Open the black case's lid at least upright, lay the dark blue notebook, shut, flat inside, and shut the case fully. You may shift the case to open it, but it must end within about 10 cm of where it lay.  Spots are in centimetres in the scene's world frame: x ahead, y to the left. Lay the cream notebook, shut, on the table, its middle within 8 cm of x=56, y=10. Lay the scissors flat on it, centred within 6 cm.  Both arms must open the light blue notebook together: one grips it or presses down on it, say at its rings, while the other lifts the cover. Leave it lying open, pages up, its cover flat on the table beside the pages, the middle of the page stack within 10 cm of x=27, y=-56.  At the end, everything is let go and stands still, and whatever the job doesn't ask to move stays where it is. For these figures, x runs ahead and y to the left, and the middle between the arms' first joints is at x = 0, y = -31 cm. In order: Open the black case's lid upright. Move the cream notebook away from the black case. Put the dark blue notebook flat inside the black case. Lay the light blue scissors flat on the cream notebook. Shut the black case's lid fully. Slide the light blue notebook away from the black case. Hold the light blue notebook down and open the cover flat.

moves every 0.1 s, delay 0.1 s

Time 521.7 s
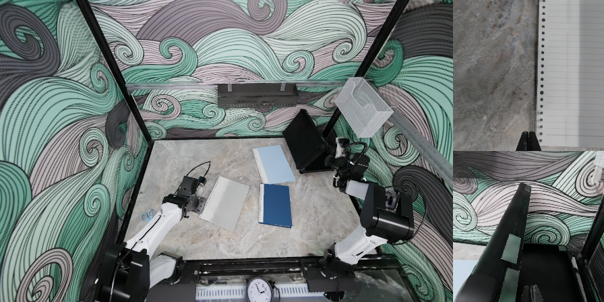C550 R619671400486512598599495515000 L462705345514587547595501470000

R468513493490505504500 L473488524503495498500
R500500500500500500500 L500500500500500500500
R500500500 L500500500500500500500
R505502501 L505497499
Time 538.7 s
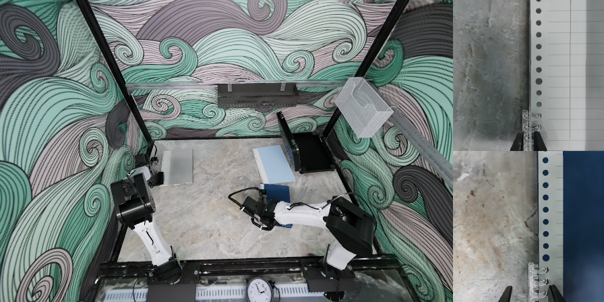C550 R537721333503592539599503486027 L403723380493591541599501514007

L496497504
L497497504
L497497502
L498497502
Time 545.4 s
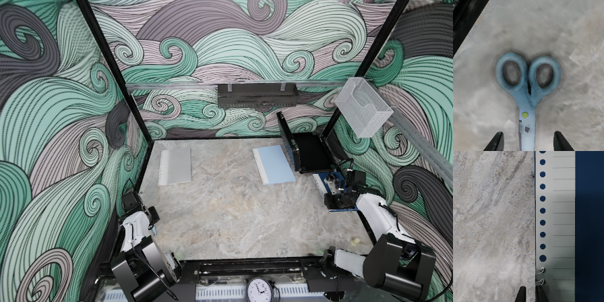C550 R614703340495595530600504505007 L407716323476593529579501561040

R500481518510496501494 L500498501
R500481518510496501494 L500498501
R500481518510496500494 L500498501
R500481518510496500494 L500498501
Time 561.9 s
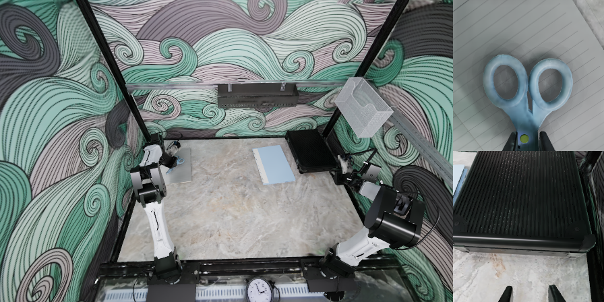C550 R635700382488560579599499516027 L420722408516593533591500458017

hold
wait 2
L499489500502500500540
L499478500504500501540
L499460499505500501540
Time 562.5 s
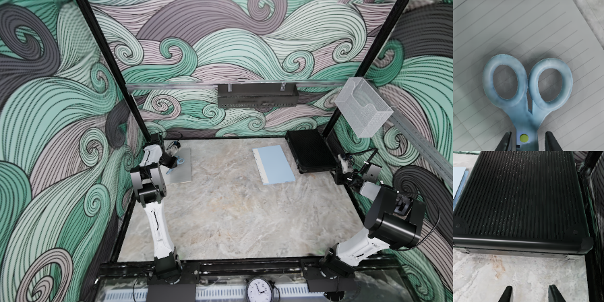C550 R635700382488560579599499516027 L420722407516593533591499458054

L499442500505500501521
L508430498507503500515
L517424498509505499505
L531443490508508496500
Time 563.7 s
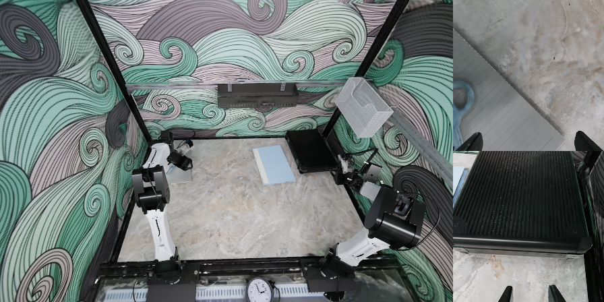C550 R635700382489560579599499515027 L445708398533589532580492441075

L547479497514514491500
L548479496514514491500
L536479499513511492500
L536478499513511492500
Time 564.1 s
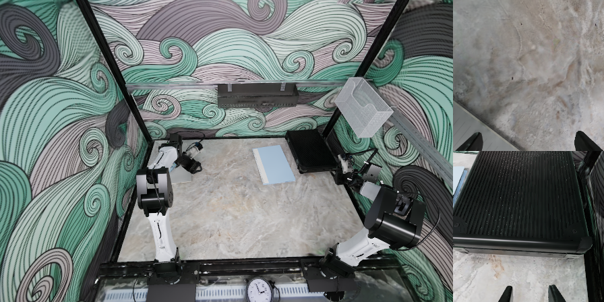C550 R635700382489560579599499515027 L459708395543585531572489431075

L538478499513512491500
L544479495513514491500
L537479496512511492500
L539479495513512491500
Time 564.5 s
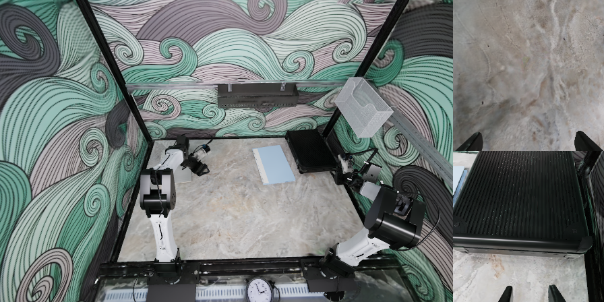C550 R635700382488560579599499515027 L472709393551581529563488423075

L539478495513512490500
L544479494513513490500
L536478497512511491500
L538478496512512491500
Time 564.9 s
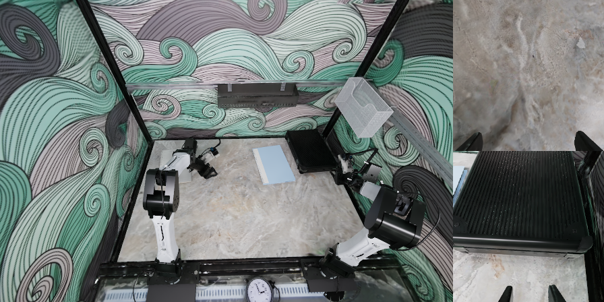C550 R635700382489560579599499515027 L483709390559576527554488417075

L540478495513512490500
L545480492513513489500
L536480494511511490500
L538477494512511489500
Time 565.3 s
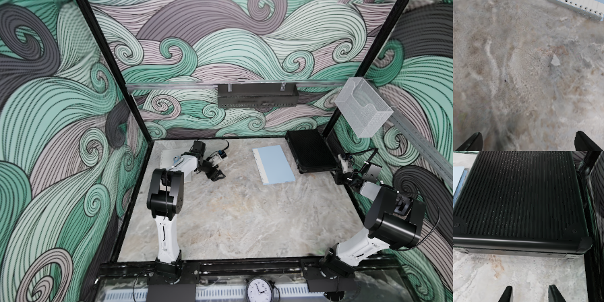C550 R635700382489560579599499515027 L495710387566572524544489411075

L539478495512511489500
L544481492511513488500
L535481494510510490500
L537484493509511490500
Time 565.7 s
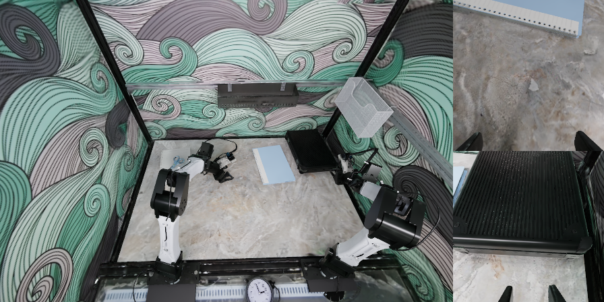C550 R635700382489560579599499515027 L506707385572566521534492406075

L537489492508511490500
L534491493507510490500
L538498492506511490500
L539503492506510491500
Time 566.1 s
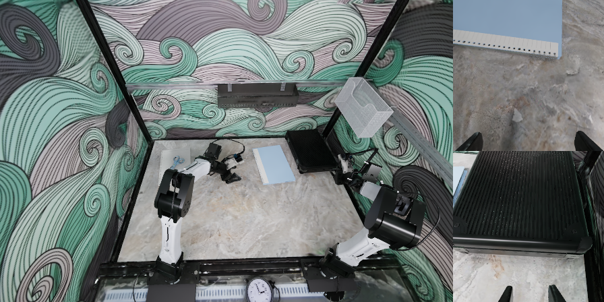C550 R635700382489560579599499515027 L515706383577561518526495404075

L537508496505508492500
L534508499505506493500
L528507503505504493500
L523505506505502494500
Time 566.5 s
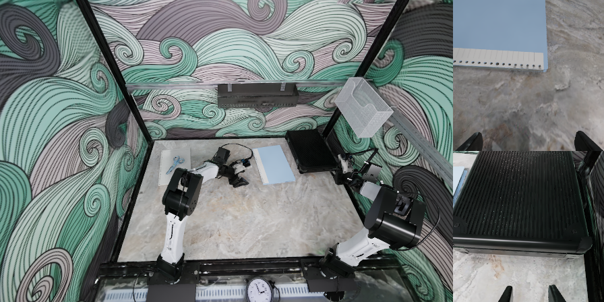C550 R635700382489560579599499515027 L525713381579559513520494402075

L520502509505501494500
L519501510505501494500
L517500510505501495500
L515500508505500495500
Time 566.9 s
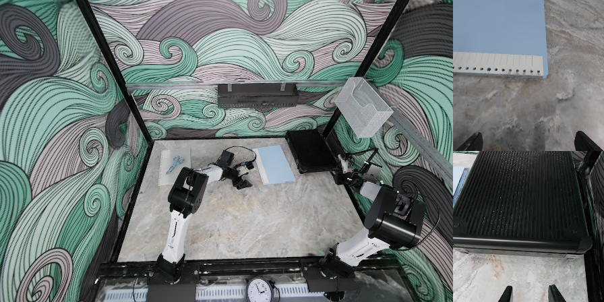C550 R635700382489560579599499515027 L529717381581558512519494402075

L514498507505500496500
L513498508505500496500
L511499508505500497500
L511500508504500497500
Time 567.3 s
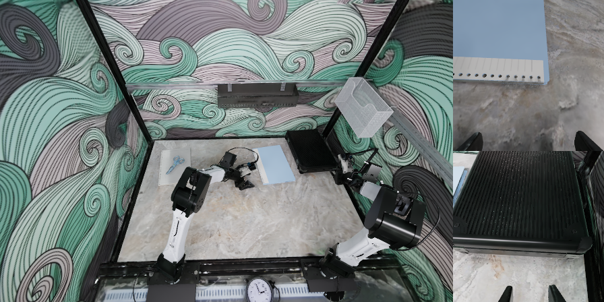C550 R635700382489560579599499515027 L532720382581557512518494402075

L510500508504500497500
L511499508505500497500
L509497508505500497500
L509497508505500497500
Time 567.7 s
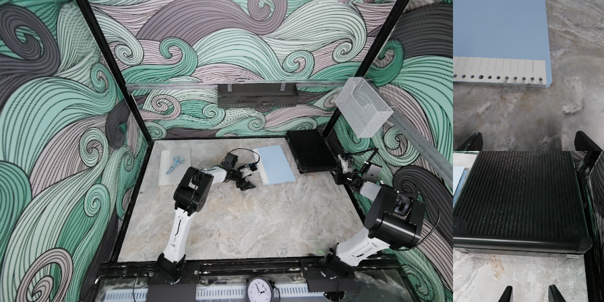C550 R635700382489560579599499515027 L534722382581557512518494402075

L510497508505500497500
L509497508505500497500
L507496507504500497500
L506494507504500497500
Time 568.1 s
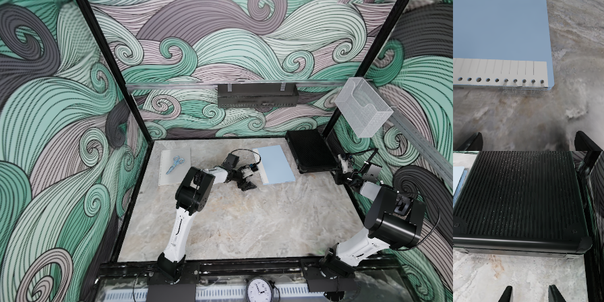C550 R635700382489560579599499515027 L535723382581557512518494402075

L505493507505499497500
L504493507505500497500
L504493506504500497500
L503495504503500498500
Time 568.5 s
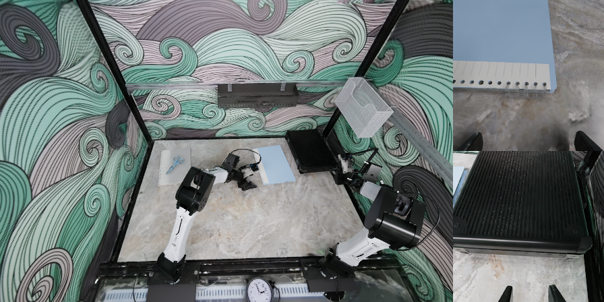C550 R635700382489560579599499515027 L536722383582556513519496402075

L502496503
L502497501
L501498500
hold
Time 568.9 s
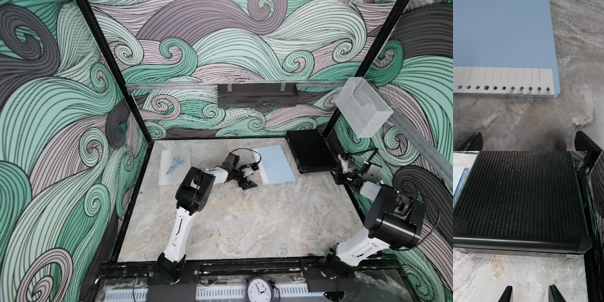C550 R635700382489560579599499515027 L536721384582555514519498402075

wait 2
L505501500
L509503500500501500500
L512505501
L512508501500502500500
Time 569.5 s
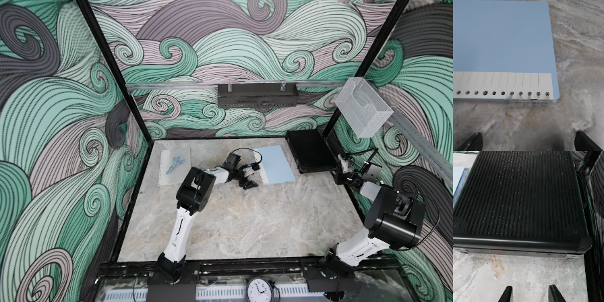C550 R635700382489560579599499515027 L539721384583554514517498401075

L510508501
L508507502
L508505502
L509504502
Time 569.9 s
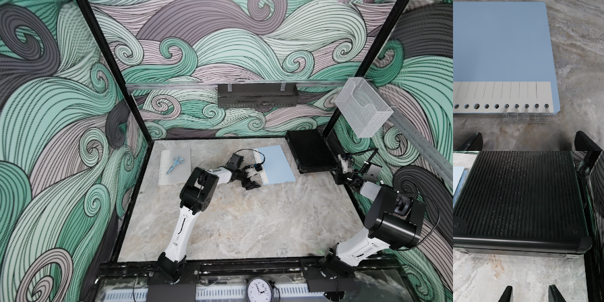C550 R635700382489560579599499515027 L542723384583554512516498401075

L506503502
L505504502
L506504503
L504504503
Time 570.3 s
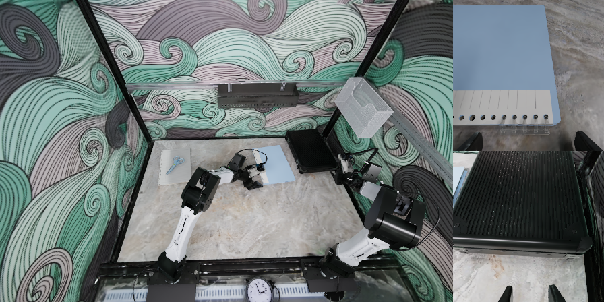C550 R635700382489560579599499515027 L544723385583554512516498401075

L505505502
L506505501
L505504502
L503504501
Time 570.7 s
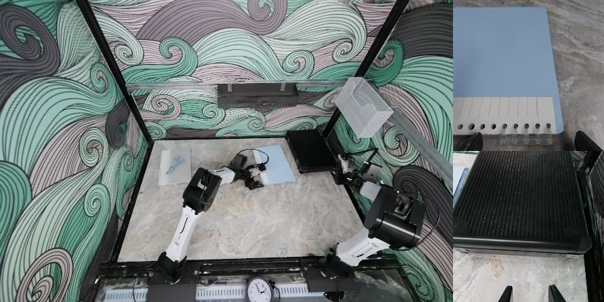C550 R635700382489560579599499515027 L547723385583554512516498401075

L500503501
L499503502
L499503502
L499503502
L499503502
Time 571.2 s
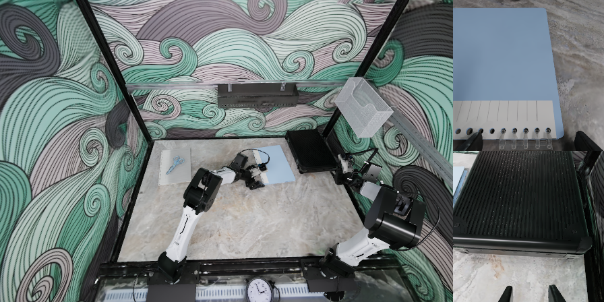C550 R635700382489560579599499515027 L547723385583554513516498401075

L499503501
L499503500
L499503500
L499503500
L499503500
L499503499
L499503499
R500500500500500500540 L499503499499500501460
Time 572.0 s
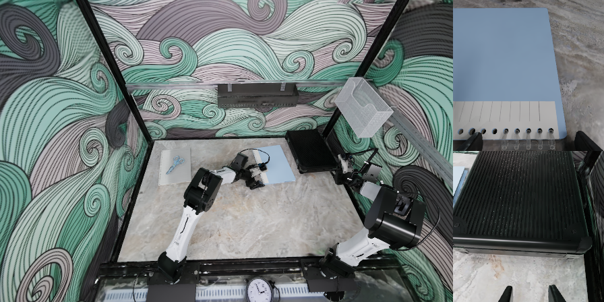C550 R636700382489560579599499515037 L547723386583554513516499401065

R500500500500500500540 L498503499499500501460
R500500500500500500540 L499502498499501500460
R500500500500500500527 L499501498500501500460
R500500500500500500518 L500501498500501500460
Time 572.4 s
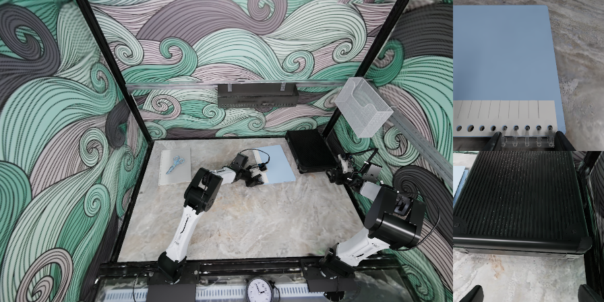C550 R636700382489560579599499515091 L547724385583554513517499401042

R500500500500500500505 L500501498500501500460
L500501498
L499501498
L499501498
R495500496498501508500 L500487497500501499490
R491500491496503515500 L500473495502501497490
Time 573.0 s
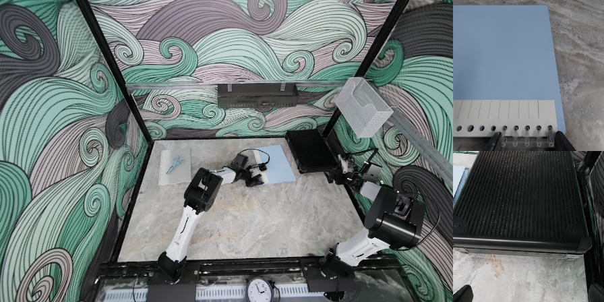C550 R635700382488560579599499515093 L547724385583554513517499401042

R486499487494505522500 L500464484501501496490
R483497485494506526500 L499455474500501495490
R482496485494506527500 L501455465500501494490
R480497484493506528500 L506457461501502494490
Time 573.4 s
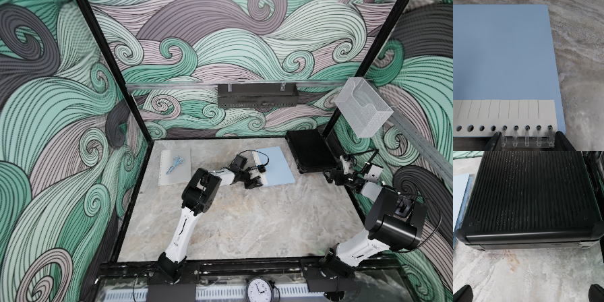C550 R632699378479562576597523508093 L544722377582556511516495401042

R479499483493505529500 L509460459504502493490
R478499482492505530500 L510463459505502493490
R479499482492505529500 L510463459506502492490
R478500482492505529500 L510462461506502492490
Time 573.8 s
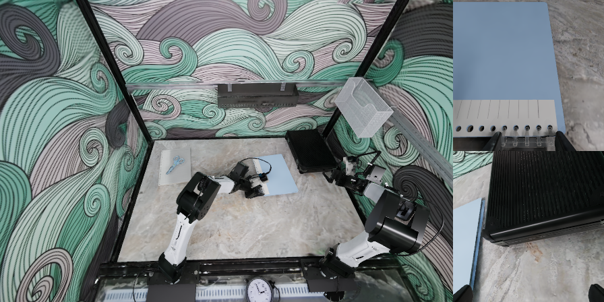C550 R628699375469560573589546500093 L545721361582557507513493401042

R481501485494504523500 L510463474507501492490
R481502485494504522500 L510463475507501491490
R480503483493504523500 L509463472507500491490
R482504485494503521500 L509463476507500491490
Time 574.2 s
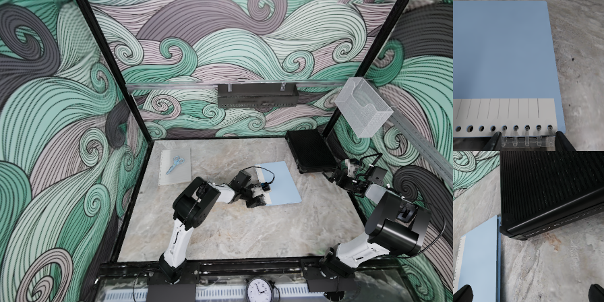C550 R625698372462558572580560494093 L545721351582557506512493401042

R481503483493504523500 L511462474507502491490
R480503482493504525500 L512464474507502490490
R478502480492505528500 L510465473507504490490
R477501480492505529500 L511466473507506490490
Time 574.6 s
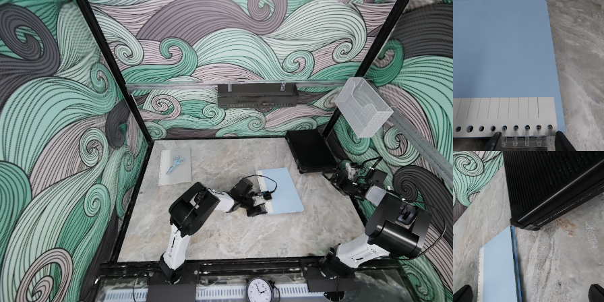C550 R622698368455554571566574486093 L545721340581558503509493401042

R476500480491505530500 L513469478507509490490
R476500480492505530500 L514472481506512490490
R477502481492505529500 L514475483506515490490
R479505482493504528500 L514478483505519491490
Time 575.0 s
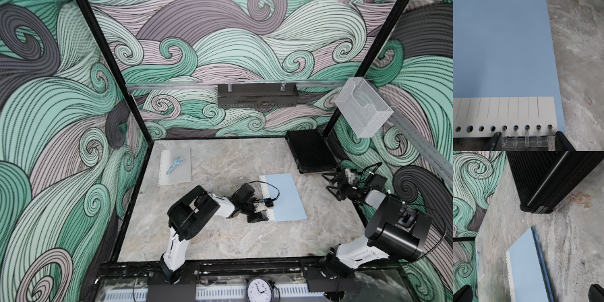C550 R617699363446547570544586475093 L546721334581558499503493400042

R483508488495503522500 L515482486505518491490
R487511492497502516500 L516485489505515491490
R491513495499501510500 L514488491504512492490
R492516496499500507500 L513488492503509492490
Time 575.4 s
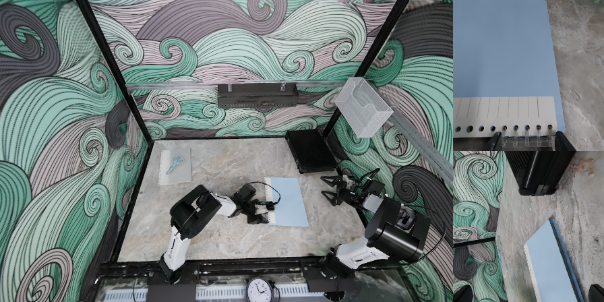C550 R614701361442542570529591470093 L547723332581558492493496400042

R494517497499499506500 L513489493502508493490
R494516497499499505500 L512491493501507493490
R494516496499499504500 L513492493500506494490
R493516495499499504500 L512494493500505494490
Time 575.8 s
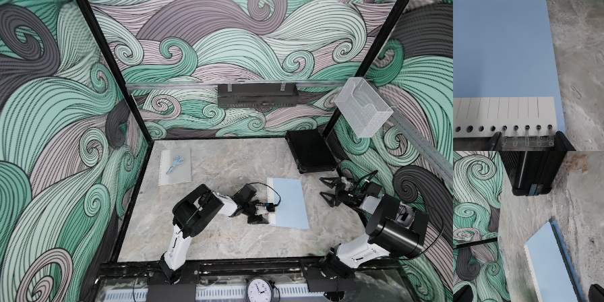C550 R614704361441541570527591470093 L549724332581557490489498401042

R493513495499499504500 L510494493500504495490
R493513495499499504500 L509497493500504496490
R494513496499499503500 L508500493500503497490
R494513495499499503500 L508500494500503497490
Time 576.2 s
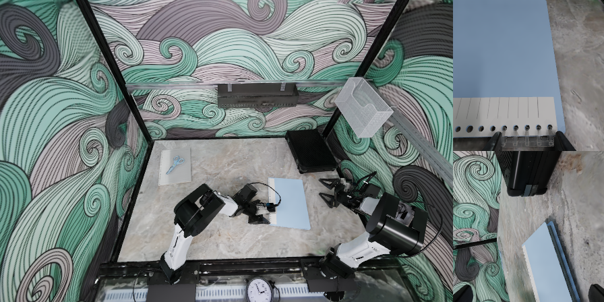C550 R614706361442540570527591470093 L550724332582556489488498401042

R493514495499499504500 L507500494501503498490
R493515495499499504500 L506500494501503499490
R493514495498499504500 L505500494
R493511495498499504500 L505500494
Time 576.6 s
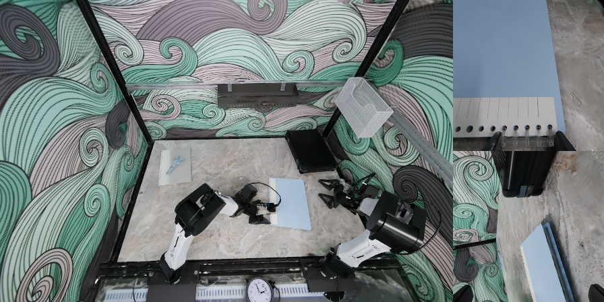C550 R614709361442540571527592470093 L550724332583555488487498401042

R493508495499499503500 L504500494
R493508494498499503500 L504500495
R492508494498499504500 L502500496
R492508494498499504500 L501500498
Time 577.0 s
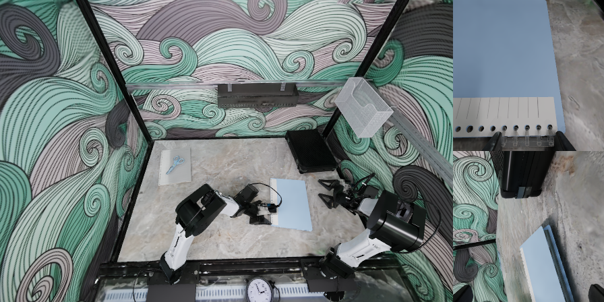C550 R614709361442540571527592470093 L551724331583555487486498401042

R493507495498499503500
R495504497
R497501500
R498500500
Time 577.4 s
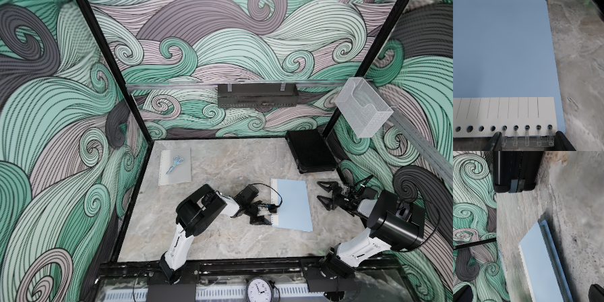C550 R613710360441540570525592469093 L551724330583555487486498401042

hold
hold
hold
R494504503500499500500 L500500499500500503490
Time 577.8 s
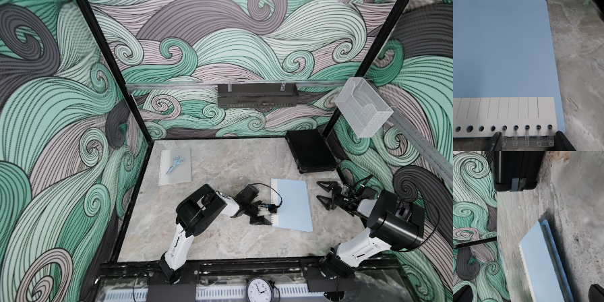C550 R612710360440540570525592469093 L551724330583555487485498401042

R489508507500498500500 L500500499499500506490
R485511510500497500500 L500501500499499505490
R487511512 L499501501500499504490
R491506513 L497500502500498503490
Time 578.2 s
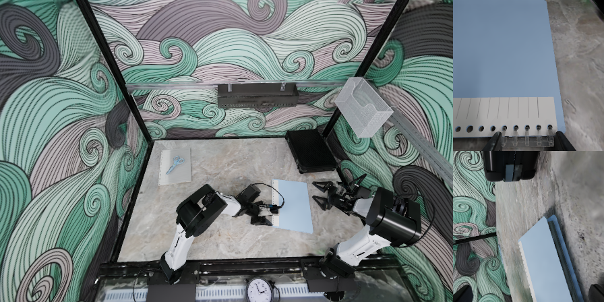C550 R606714361436539566524592469093 L552724330581557485484498401042

R493502513501502497500 L497500502500498502490
R495500513501502497500 L497500502499498502490
R496500513501503497500 L497500502
R496501512500504497500 L497500502
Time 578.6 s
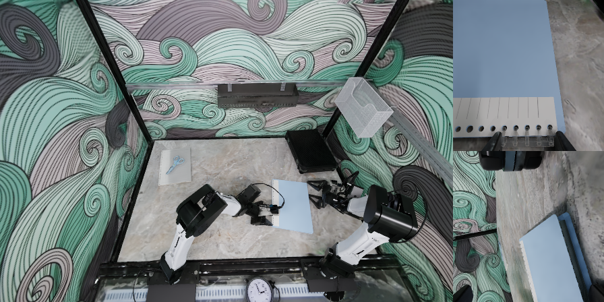C550 R602714364435538566525592471093 L552724330581557485484498401042

R495501512500504497500 L497500502
R495493510 L497500502
R495486508 L497501502
R494475506 L497501501
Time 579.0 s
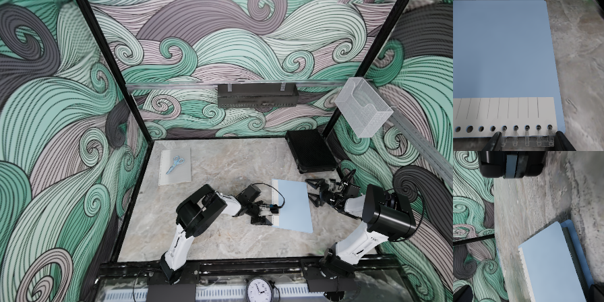C550 R601715366438540568526591469093 L552724330581558486484498401042

R492465507 L498501501
R485454509 L498500501
R482452510 L498500501
R489465508 L498500501
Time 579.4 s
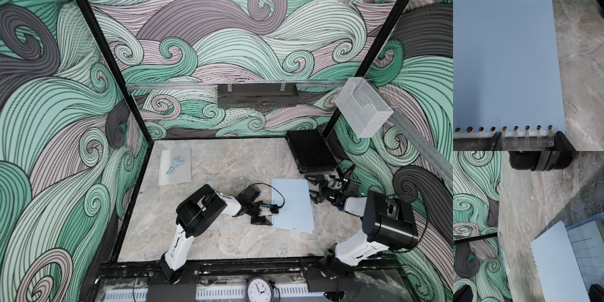C550 R595702367436538566526592472093 L552724330580558486484498401042

R489467508 L498500501
R488468508498504500500 L498500501
R489470509499504499500
R487466511501504498500
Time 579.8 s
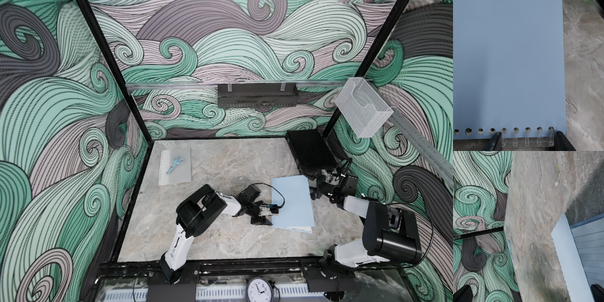C550 R589696367434538564525592471093 L552724330580558486484498401042

R484466512500505498500
R487470511501505497500
R489470511502506497500
R492473512502507498500
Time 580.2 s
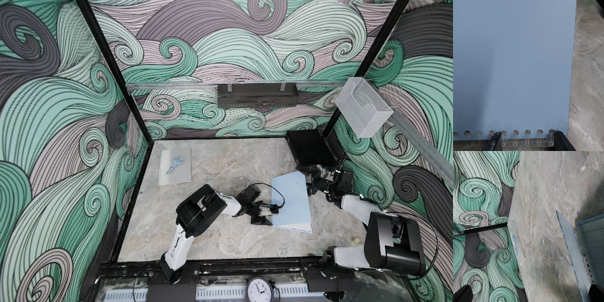C550 R582689368434540563526592470093 L552724330580558486484498401042

R491475511502506498500
R492475512503505498500
R495476511503506497500
R496477511503506497500
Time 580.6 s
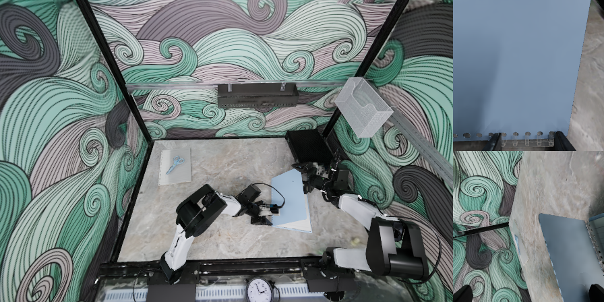C550 R577687369434541563525591468093 L552724330580558486484498401042

R497477510504505497500
R498477510504505498500
R499478510505505498500
R498478510505505498500
